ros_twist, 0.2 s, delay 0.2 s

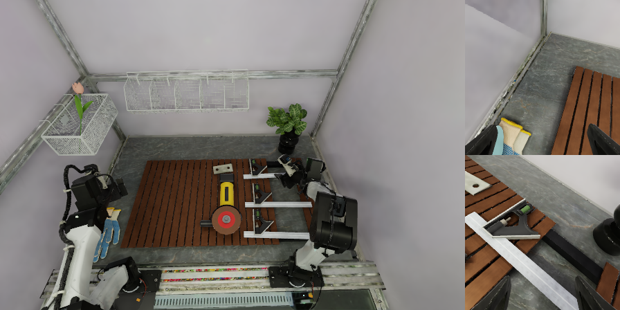R 415 -307 96, 71 46 -54, 62 -76 17, 68. L 289 407 207, 78 33 -54, 38 -92 -2, 94. Camera -123 -64 883, 63 -2 -77, -3 -100 0

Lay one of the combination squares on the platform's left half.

right_twist: {linear: {x: 0.033, y: 0.020, z: -0.001}, angular: {x: -0.22, y: 0.14, z: 0.90}}
right_gripper: {position: 0.056}
left_twist: {linear: {x: -0.086, y: 0.036, z: 0.100}, angular: {x: -0.10, y: 0.17, z: 0.00}}
left_gripper: {position: 0.094}
